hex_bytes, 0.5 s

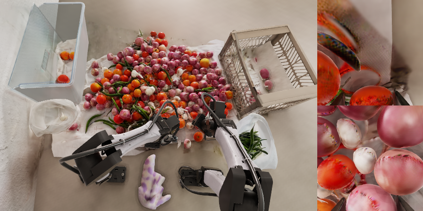R 218 806 190, -13 96 26, 80 25 -55, 58. L -32 814 115, -18 98 -2, -5 -3 -100, 54. Camera 837, 1 94 34, 100 -1 0

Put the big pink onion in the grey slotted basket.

8008008008008008007787F68068097F67FC7FC888
